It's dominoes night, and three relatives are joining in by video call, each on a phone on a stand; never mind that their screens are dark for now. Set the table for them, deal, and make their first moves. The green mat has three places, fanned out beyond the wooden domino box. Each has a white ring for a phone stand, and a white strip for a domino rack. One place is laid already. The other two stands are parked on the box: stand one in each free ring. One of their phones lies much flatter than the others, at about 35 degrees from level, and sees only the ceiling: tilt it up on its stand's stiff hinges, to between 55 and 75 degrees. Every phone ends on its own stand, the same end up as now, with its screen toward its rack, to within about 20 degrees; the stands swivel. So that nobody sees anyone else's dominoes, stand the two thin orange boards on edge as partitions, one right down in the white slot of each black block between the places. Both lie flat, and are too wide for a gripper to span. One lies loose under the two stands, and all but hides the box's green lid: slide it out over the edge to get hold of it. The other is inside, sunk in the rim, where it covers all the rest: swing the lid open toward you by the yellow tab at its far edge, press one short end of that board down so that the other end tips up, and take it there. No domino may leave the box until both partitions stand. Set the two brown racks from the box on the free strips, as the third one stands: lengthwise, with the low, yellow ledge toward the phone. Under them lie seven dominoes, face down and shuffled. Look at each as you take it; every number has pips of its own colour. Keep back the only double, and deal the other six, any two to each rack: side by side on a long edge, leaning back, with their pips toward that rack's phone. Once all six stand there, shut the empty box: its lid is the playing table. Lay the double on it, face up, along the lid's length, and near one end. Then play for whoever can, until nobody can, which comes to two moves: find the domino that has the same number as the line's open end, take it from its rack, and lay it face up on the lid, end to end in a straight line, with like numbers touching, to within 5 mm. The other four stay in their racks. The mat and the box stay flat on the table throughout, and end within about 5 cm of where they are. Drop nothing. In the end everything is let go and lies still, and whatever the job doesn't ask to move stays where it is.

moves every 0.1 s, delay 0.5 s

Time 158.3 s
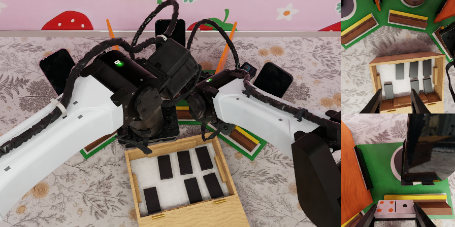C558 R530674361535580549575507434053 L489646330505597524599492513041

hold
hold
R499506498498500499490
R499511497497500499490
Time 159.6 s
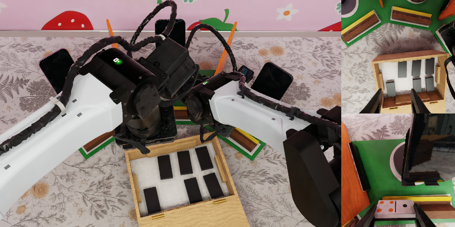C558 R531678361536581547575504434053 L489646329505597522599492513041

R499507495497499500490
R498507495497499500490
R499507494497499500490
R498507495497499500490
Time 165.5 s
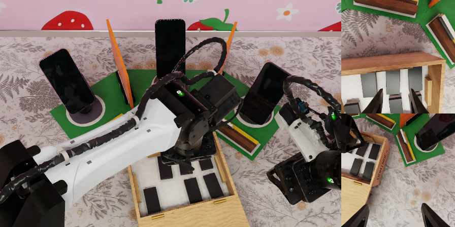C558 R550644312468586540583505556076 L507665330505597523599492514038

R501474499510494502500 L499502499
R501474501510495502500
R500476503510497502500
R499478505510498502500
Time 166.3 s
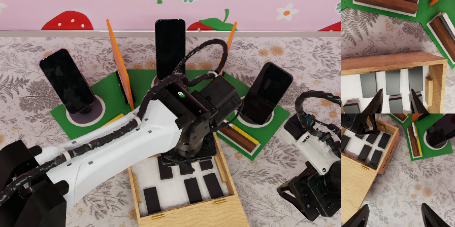C558 R552642306464586535575506565076 L507666330505597523599492514038

R500487507506501501500
R500494506503501500500
R500499504
R500501503
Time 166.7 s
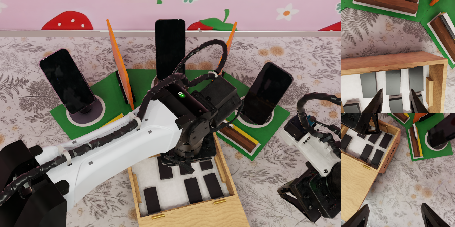C558 R552639307462584538575503566076 L507666330505597523599492514038

R501501502
R501502501
R501502501
hold
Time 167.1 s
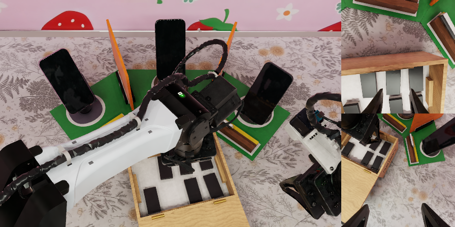C558 R552637308462582542575501566076 L507666330505597523599492514038

hold
hold
L499508498498500502500
L499514497497500503500
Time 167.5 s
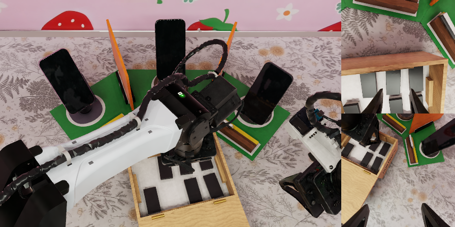C558 R552637308462582542575501566076 L507666330505597523599492514038

L498518496496500504500
L498515496497500503500
L499511497498500502500
L499508498498500502500
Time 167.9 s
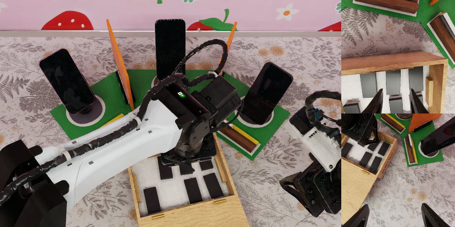C558 R552637308463583542575501566076 L507666330504597522599492514038

L500508499
L499508499498499502500
L499507499
L500506499499500501500
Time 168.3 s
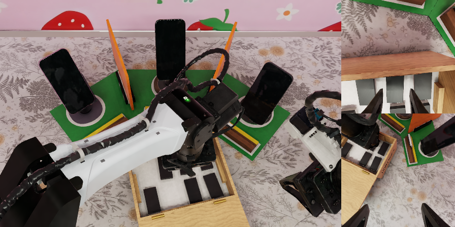C558 R552637308463583542576501566076 L506672329500598519599497514038

L500503500
hold
hold
hold
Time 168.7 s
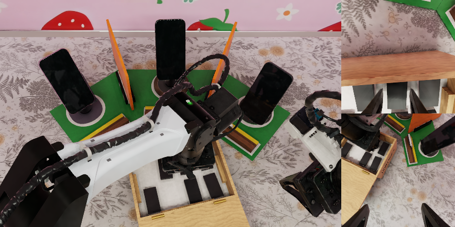C558 R552637308463583542576501566076 L506676329498599517599500514038

L500500500499500500481
L500500500499500500481
L501500500499500500490
L501500500500500500494
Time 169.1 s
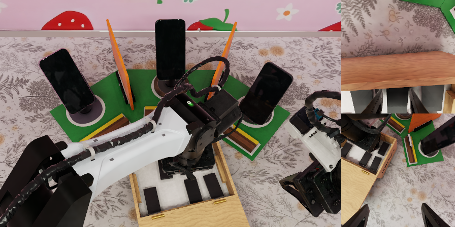C558 R552637308463583542576501566076 L506676329498599517599500514038

L502499501500500500494
L502499501500500499494
L502499501500500499504
hold
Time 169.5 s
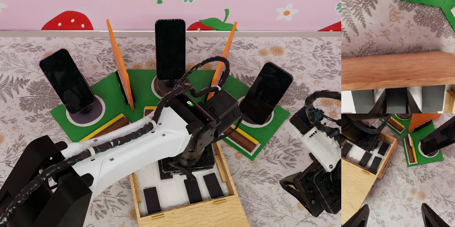C558 R552637308463583542576501566076 L506676328497599517599500514026

hold
R501500505495505503500 L501488500
R503500510490511505500 L501476500
R503499513485516507500 L500463499
R503499512483518509500 L498454498
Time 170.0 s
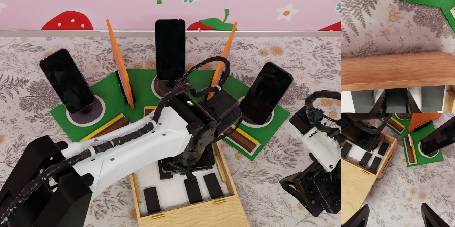C558 R552637308463583542576501566076 L506676329497599517599500514026

R501499509482519510500 L500458495505497496500
R499499508481519510500 L503464493509495491500
R496500507480520510500 L506471492513493487500
R494501506479520511500 L513467498518492482500
R492502504479521511500 L520464506523491478500
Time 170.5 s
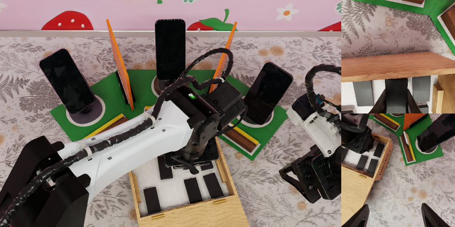C558 R553637314465586537584512552076 L508667331500598519599497514026

R491502503479521510500 L522465510524490476500
R489502503479521510500 L522467512525490476500
R487503503479521510500 L523467514525489475500
R485504502478521510500 L523466515526489475500
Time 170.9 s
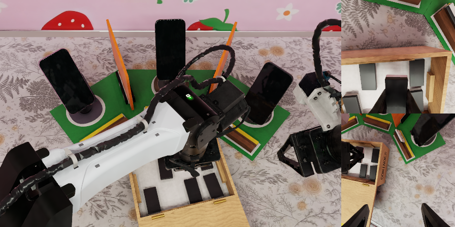C558 R553637319464589530591525534076 L509665326505597523598491517026

R484504501478520510500 L523463515526489474500
R481504501478520510500 L523461515526489473500
R480504500478520510500 L522459515526489472500
R479505500478520509500 L522458515526489472500
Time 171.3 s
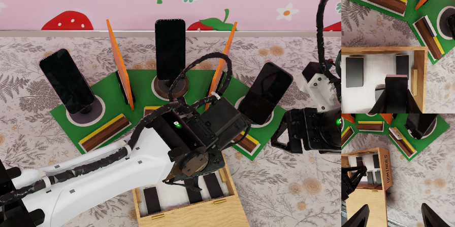C558 R551638323462590522593537509076 L513663325518590540594472521026

R479505500478521509500 L522457514526489471500
R478507501478521509500 L523456513526489471500
R478507501477521509500 L522456513526488471500
R477511501478519508500 L520458512525488472500
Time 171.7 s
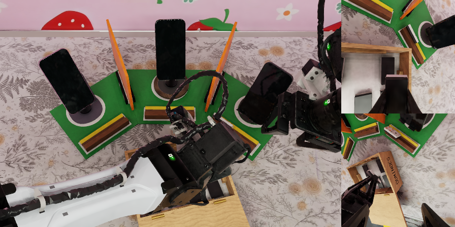C558 R546640327458590512587544480076 L519662326531575559584450520026

R478513500480517508500 L516465511522489475500
R480513498483514507500 L511473509518490479500
R486508497489510505500 L505476508513492484500
R488508497493506503500 L501476507509494488500
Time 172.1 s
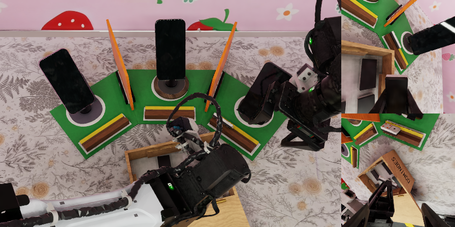C558 R540642330453588505577544454076 L526657327540553575570430513026

R490510495495502502500 L497479505506496491500
R491513493495501502500 L496483503505497493500
R492515492495500501500 L496486502504498495500
R492515492495500501500 L496488502503498495500
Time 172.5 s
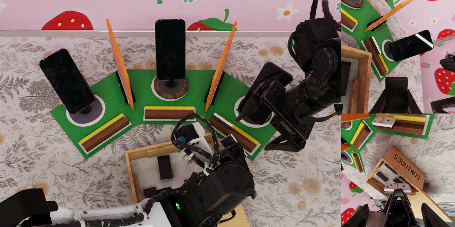C558 R535645331449586501568541439076 L531655328541538583560420507026

R492514493496499501500 L497488501503498496500
R493515493496499501500 L498489501502499497500
R495512493495499501500 L498490501
R496510493495499500500 L499492500
